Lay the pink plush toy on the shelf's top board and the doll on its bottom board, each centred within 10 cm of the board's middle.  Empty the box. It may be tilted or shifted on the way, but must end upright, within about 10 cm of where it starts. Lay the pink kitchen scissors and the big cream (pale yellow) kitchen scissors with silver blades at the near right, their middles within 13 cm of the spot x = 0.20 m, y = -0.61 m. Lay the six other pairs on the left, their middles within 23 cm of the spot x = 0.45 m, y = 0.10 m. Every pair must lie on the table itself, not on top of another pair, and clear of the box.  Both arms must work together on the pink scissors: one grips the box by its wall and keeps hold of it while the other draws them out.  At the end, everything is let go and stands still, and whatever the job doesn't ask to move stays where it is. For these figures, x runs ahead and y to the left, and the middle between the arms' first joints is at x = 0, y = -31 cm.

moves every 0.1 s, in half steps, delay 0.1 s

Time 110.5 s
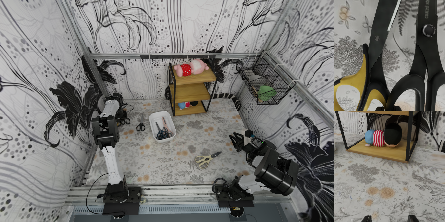C550 R604693360449514585586502551036 L415707394485598510595512531007

L492560507499506498494
L498566504497506499494
L497564502496506498494
L496558505
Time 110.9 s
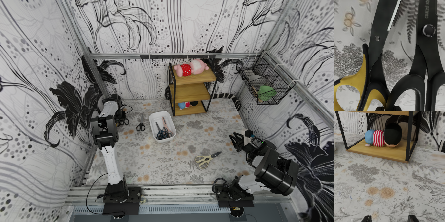C550 R604693360449514585586502551036 L413710395484598512595512530007

L496552505
L498550504
L498552501
L500552500
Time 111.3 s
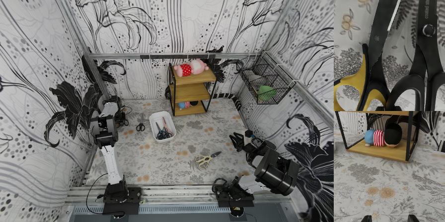C550 R604693360449514585586502551036 L411713395484598512595512530007

L502546499
L502540499
L504536500
L504534500
